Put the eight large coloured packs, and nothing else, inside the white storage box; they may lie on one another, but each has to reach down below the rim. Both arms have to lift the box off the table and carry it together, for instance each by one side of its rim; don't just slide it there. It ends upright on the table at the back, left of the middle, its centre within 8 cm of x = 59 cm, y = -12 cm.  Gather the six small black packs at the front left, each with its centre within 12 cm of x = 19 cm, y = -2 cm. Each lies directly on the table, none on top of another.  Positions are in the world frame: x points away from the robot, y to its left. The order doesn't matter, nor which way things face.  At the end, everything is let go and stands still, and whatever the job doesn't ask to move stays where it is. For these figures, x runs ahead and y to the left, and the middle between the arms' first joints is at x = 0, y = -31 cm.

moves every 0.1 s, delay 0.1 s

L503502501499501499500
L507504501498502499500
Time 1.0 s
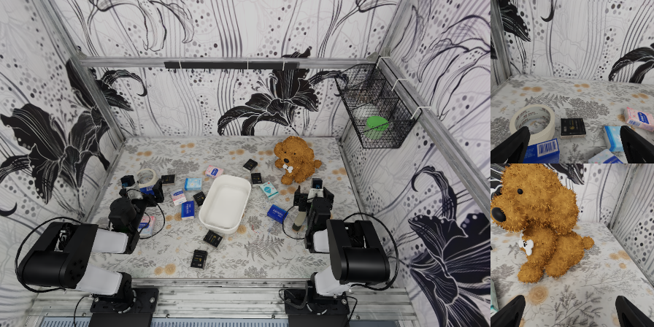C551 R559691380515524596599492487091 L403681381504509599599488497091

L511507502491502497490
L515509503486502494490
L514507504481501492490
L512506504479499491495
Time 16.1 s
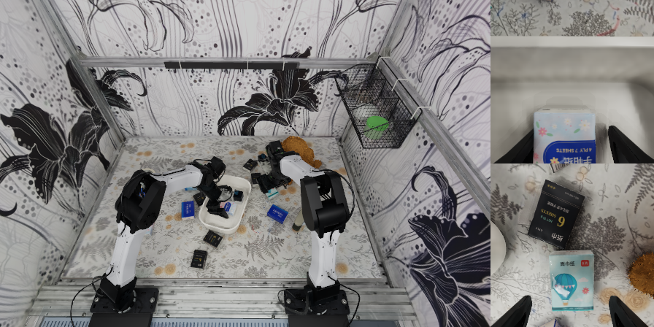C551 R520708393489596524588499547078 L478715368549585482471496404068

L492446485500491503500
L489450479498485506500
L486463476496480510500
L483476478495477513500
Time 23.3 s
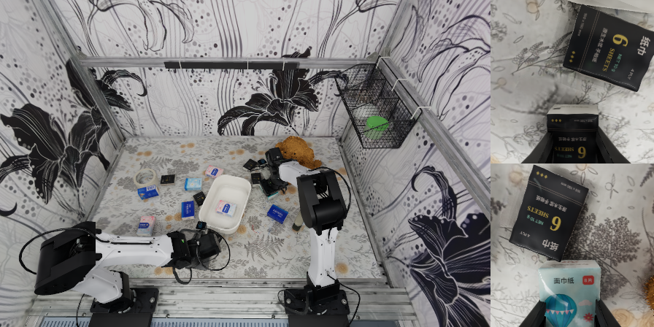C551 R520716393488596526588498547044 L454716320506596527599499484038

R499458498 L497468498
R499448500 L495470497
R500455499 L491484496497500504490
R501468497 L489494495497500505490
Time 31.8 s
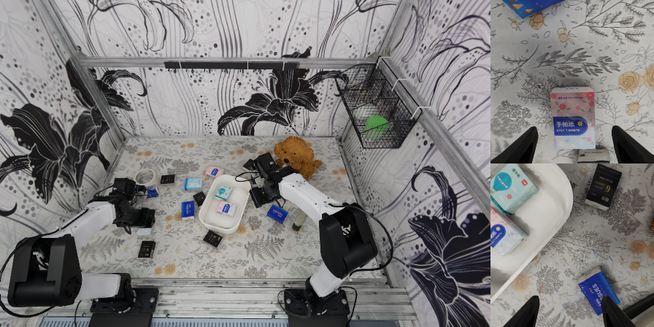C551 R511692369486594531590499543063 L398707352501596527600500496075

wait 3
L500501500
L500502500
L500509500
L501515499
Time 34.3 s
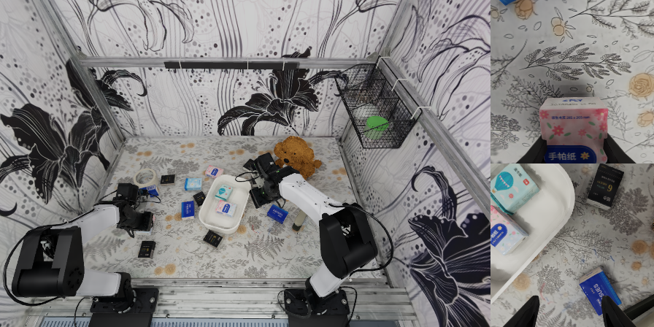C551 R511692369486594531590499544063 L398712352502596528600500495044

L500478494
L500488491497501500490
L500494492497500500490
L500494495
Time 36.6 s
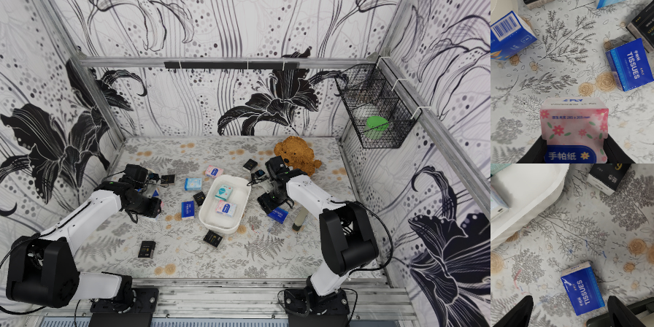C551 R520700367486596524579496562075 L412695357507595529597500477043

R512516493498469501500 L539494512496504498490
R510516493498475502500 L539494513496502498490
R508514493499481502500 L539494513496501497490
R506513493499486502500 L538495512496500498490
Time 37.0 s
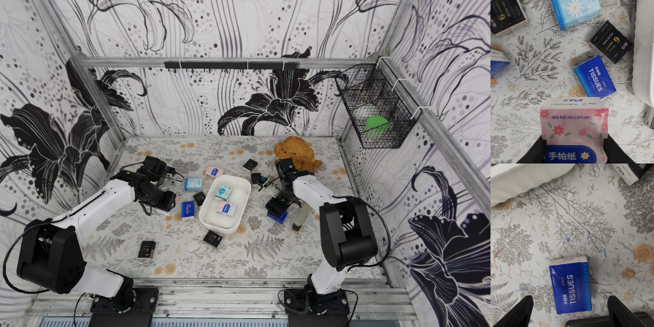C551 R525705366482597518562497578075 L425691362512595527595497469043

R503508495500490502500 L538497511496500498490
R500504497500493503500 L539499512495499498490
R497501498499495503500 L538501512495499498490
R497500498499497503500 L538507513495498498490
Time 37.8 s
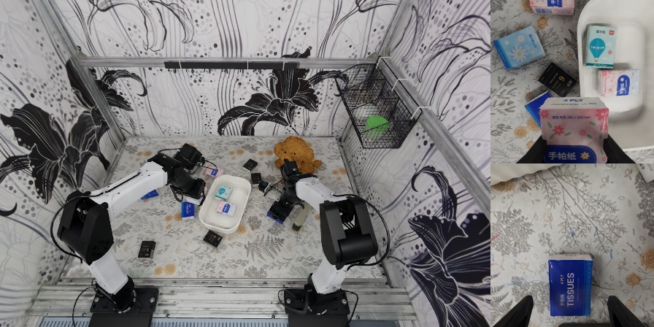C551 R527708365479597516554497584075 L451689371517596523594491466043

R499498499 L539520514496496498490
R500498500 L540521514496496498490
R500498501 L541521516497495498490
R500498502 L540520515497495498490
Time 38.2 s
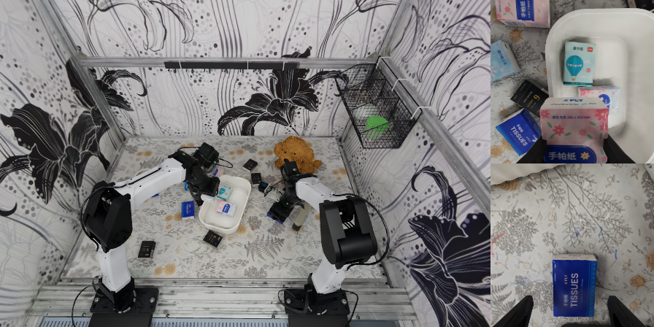C551 R526708364478597515553499585075 L464692376519596521594489467043

R500498502 L540522514497496499490
L539523514497497499490
L537524513496497500490
L533531510496498501490
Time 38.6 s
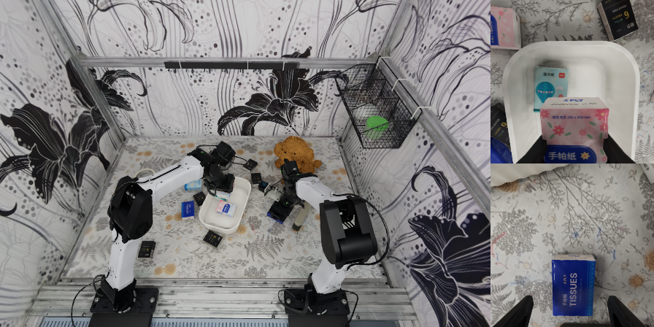C551 R526708365478596515553499585075 L478696381522595522594486469043

L530536508496499502490
L519542504496499502490
L512544502496499502490
L505538501497499502490
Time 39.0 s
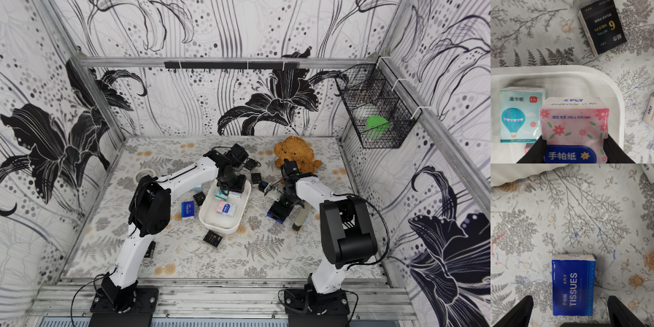C551 R526707365478596515553499585075 L487703384522595520594485469043

L503532501
L501527500
L500525499
L499522498498499502516
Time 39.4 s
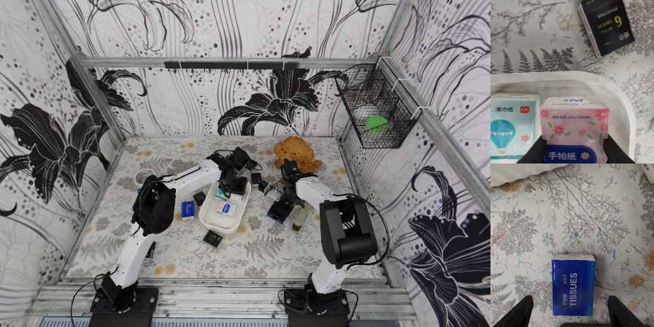C551 R526707365478596515553499585075 L488707385522595520594485469043

L499521498498499502516
L498521497497499502512
L498521497497499503500
L498516496497499503500
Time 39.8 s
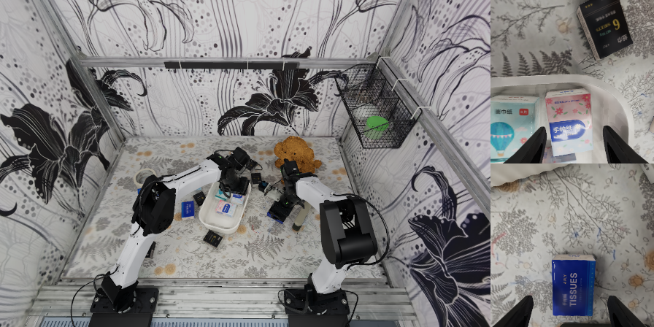C551 R526707365478596515553499585075 L488707385523595521594484468058

L497512496497499503500
L496502493497499503500
L496491492497499502500
L491483482499500502509
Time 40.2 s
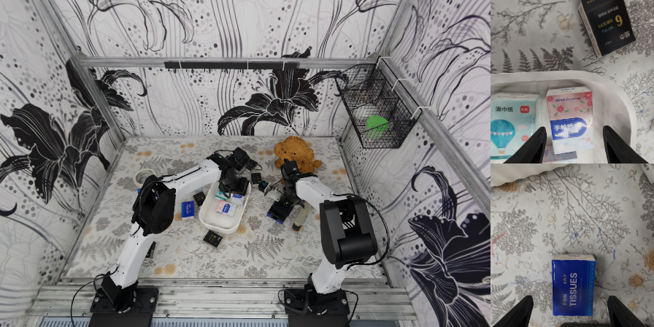C551 R526707365478596515553499585075 L488707384522596519594485469058

L487477472500501502509
L484474466502502501505
L483475463504502501521
L482481464506503502521
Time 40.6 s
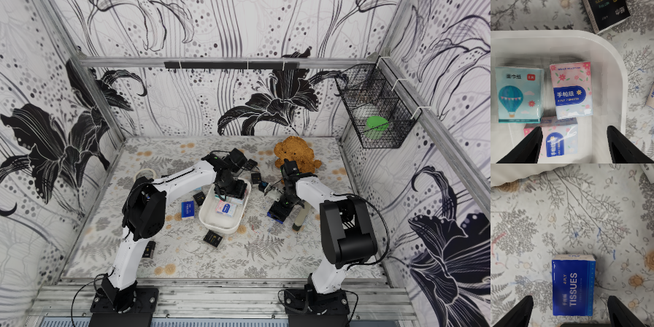C551 R526707365478596515553499585075 L484700376521596518593486467070

L481487467507502503511
L481491468508503503500
L481493469509503503500
L480494470510503502500
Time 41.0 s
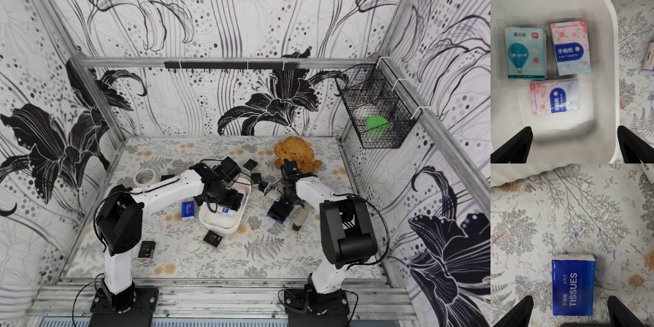C551 R526707365478596515553499585075 L479696364520596520592488463086

L481497470510504502500
L481501470511504502500
L481504471510504502500
L481507470510505502500
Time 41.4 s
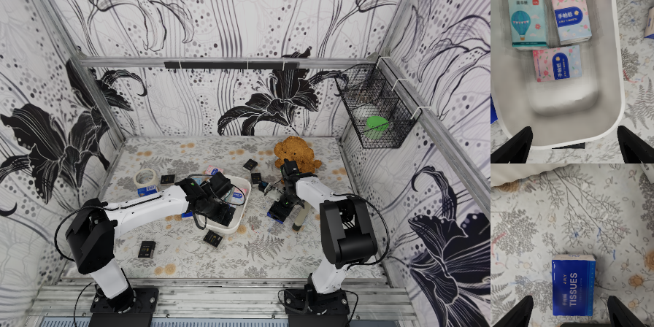C551 R526707365478596515553499585075 L471694350520595526590493456086

L481509471509506501500
L482510472509506501500
L488507484507503501500
L493513494506502500500
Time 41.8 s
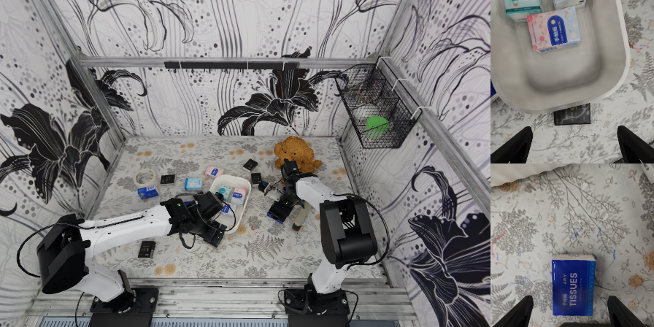C551 R526707365478596515553499585075 L465696338521593529586496449086

L497519501505500500500
L495525499504500501500
L496522499504500501500
L499518500504500500500
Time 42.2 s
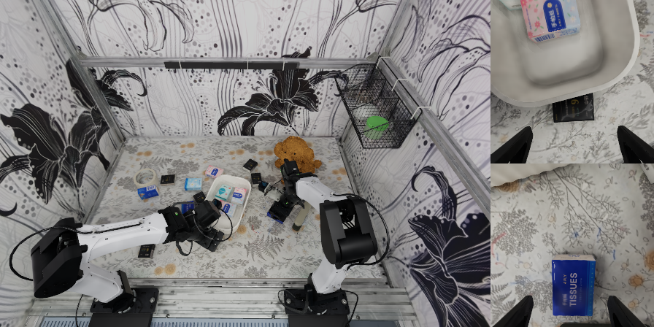C551 R526707365478596515553499585075 L463701336522593531585497448086

L498516501504500500500
L498515501503500501500
L498515502503500501500
L498515503503499501500
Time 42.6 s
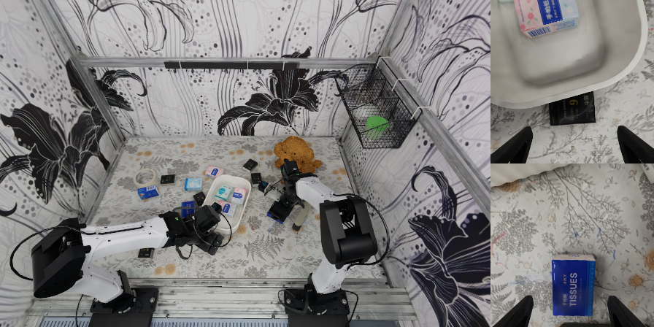C551 R526707365478596515553499585075 L463704335523592532585497447086

L497517502502499502500
L496516502502499503500
L496514502502499503500
L496512501502499503500
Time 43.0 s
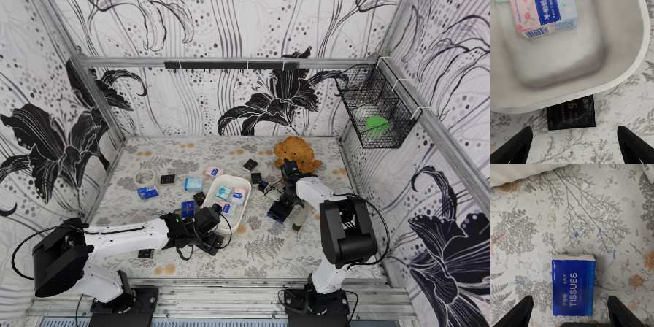C551 R526707365478596515553499585075 L464706335524591532585496447086

L495512501501499503500
L495512501501499503500
L494512501501499503500
L495510501501499503500
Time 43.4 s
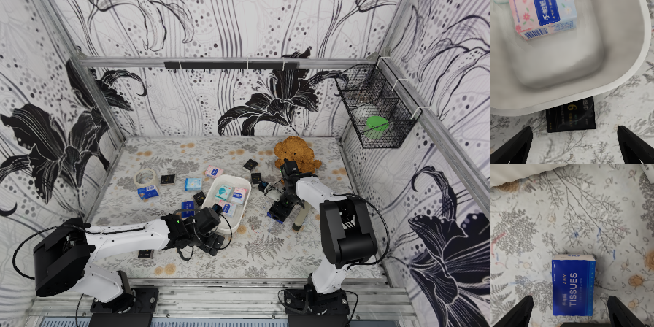C551 R526707365478596515553499585075 L464707335524591533585497447086

L497505501
hold
hold
hold
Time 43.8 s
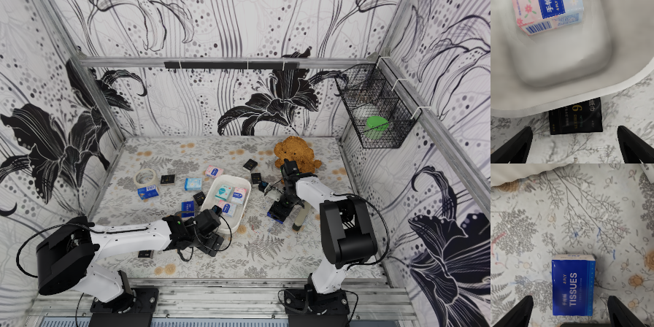C551 R526707365478597515553499585075 L463709336522591534585499447086

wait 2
R500501500 L500501499
R500502500 L500502499
R501509501 L500509499
R501516501 L500515499
R502522499 L500520500
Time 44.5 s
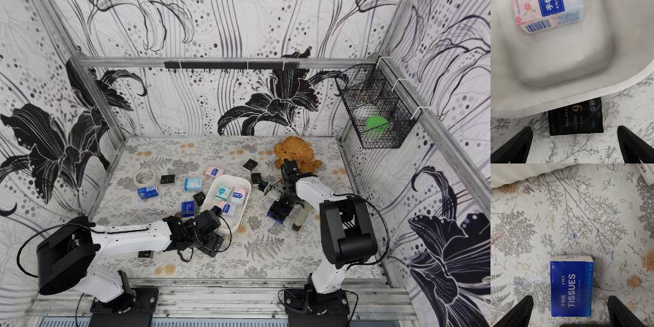C551 R526708366478596516553498585075 L462710335522591534585500447086

R502527496 L502520501
R502526494 L504515502
R501524495 L505511503
R501519496 L505508503
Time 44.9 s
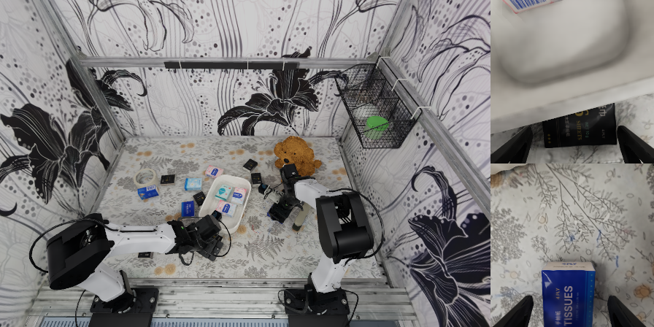C551 R526714366478596516554498584075 L461717335520592533585500447086

R501517496 L504507503
R501514495499500500460 L503506502500500499460
R501513494499500500460 L501508500499500500460
R502509493498500500473 L499506498498500501474
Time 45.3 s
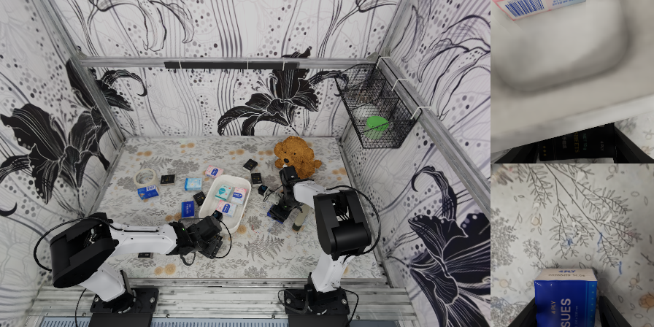C551 R526716367478596517554497584050 L463718336522591536585500447062

R502507492498499500488 L498505497497500501486
R502506492498499500488 L497504496497500501486
R501505492497499500488 L498503496497500501486
R501500492 L497498495497500501490
R501495492 L497494494497500501490
R501481492 L496480491497500501490
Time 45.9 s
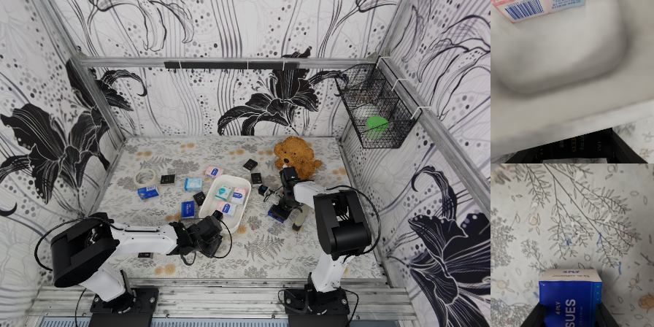C551 R526717367478596518554497584043 L463718336522591536585500447057

R500467493 L495466488497500501490
R499459495 L497449487
R499457495 L500438488
R500472492 L498451489
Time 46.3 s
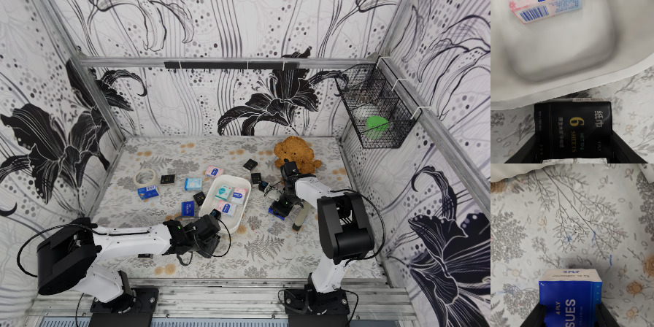C551 R526709367478596517554497584043 L462709333522591535585500447057

R501486488 L494469491
R501494488497499500490 L490485492497499504490
R500495491 L491488494498500503490
R500494494 L497483496
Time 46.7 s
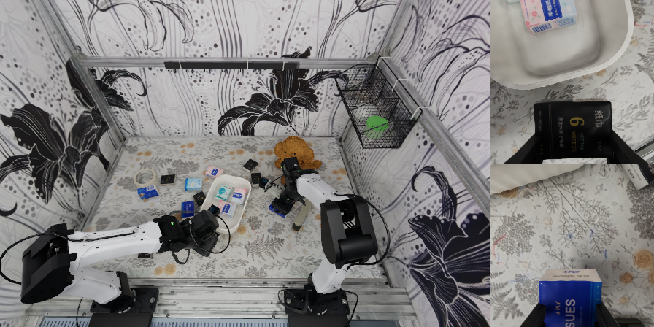C551 R527705366479596516554498584043 L461701331521592534585500447057

R499493495 L501479498
R499493495 L503479500
R499494496 L502481500
R499497497 L502485501
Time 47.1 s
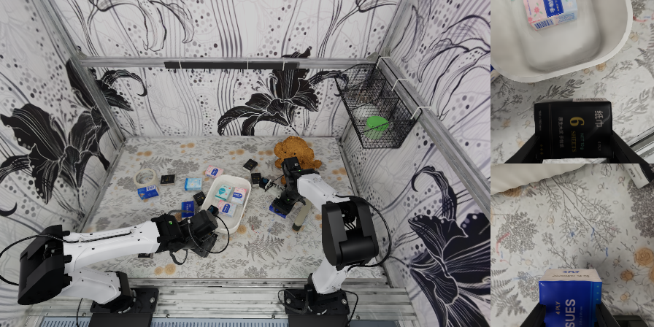C551 R527703365479596516554498584043 L461699330520592533585500447057

R499500498 L502486501
R499501498 L503486501
R499501499 L503486502
R499501499 L504486502
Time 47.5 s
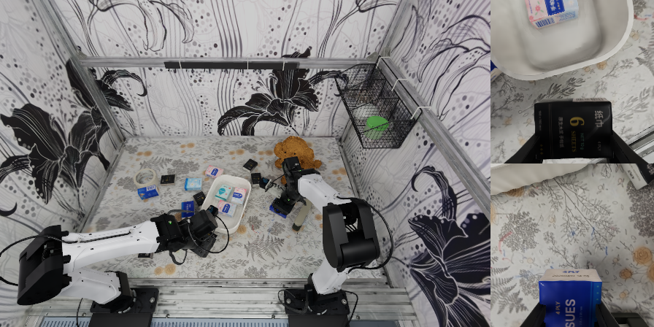C551 R527703365478596516553498585043 L460698330520592533585501447057

R498501499 L504488502
L502493501
hold
hold
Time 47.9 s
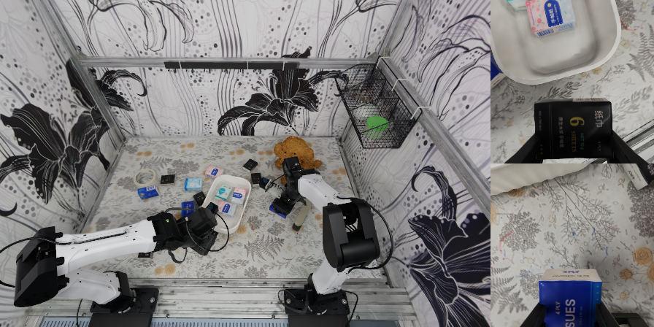C551 R527703365478596516553498585043 L461695330522591534585499447057

hold
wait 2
R496500500500499500490 L496501502500498500490
R492498501500498500490 L492503503
R480493504500495500490 L478507508499497501490
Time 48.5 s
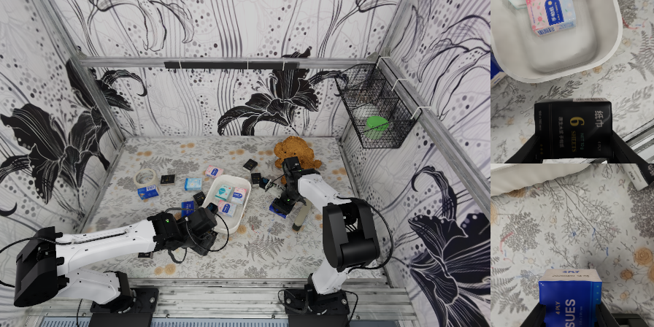C551 R526702365478596516553498585043 L461695330522592534585499447057

R468487507500492500490 L466511511498496503490
R464485510500492500490 L460516512498497504490
R462487510500493501490 L460518508496502505490
R463490507498495500490 L460519507494507506490
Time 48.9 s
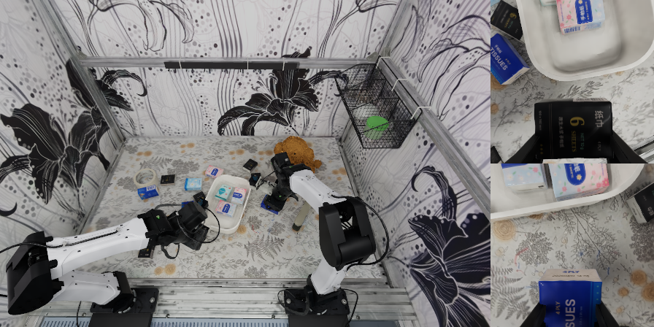C551 R517698367475596516545497589043 L452696335518592536588501453057

R463491506498496500490 L461518508494510506490
R460493508498496501490 L461519507493512505490
R460497508498497501490 L460520504492513505490
R460501508498497501490 L462520503492513503490
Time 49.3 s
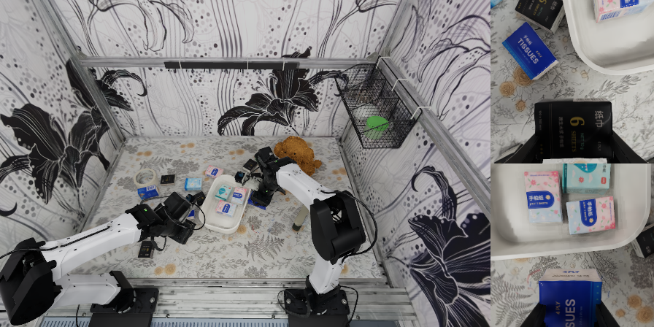C551 R504694369473595514538497593043 L439699340514594532588504452057

R459505509498497501490 L463520503493513502490
R457507509499497501490 L464520502494513500490
R458508510 L465519503494512499490
R462517509499498501490 L467518505496511498490
